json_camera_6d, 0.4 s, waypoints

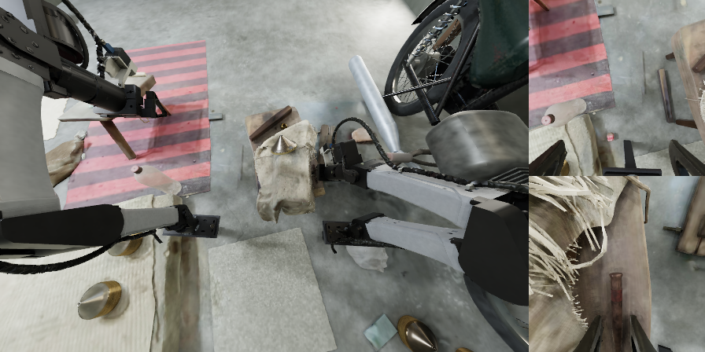R 228 -12 643, -25 1 97, 97 2 25, 27. L -331 -177 415, 3 -7 100, 100 2 -2, 93. Camera 884, -3 -40 -92
{"right": {"position": [0.228, -0.012, 0.643], "rotation": [0.017, -1.000, 0.010, 0.967, 0.019, 0.254], "gripper": 0.027}, "left": {"position": [-0.331, -0.177, 0.415], "rotation": [0.023, -0.997, -0.075, 0.999, 0.025, -0.023], "gripper": 0.093}}

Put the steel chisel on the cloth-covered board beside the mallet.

{"right": {"position": [0.228, -0.011, 0.644], "rotation": [0.015, -1.000, 0.009, 0.967, 0.016, 0.254], "gripper": 0.000}, "left": {"position": [-0.331, -0.177, 0.415], "rotation": [0.023, -0.997, -0.075, 0.999, 0.025, -0.024], "gripper": 0.093}}
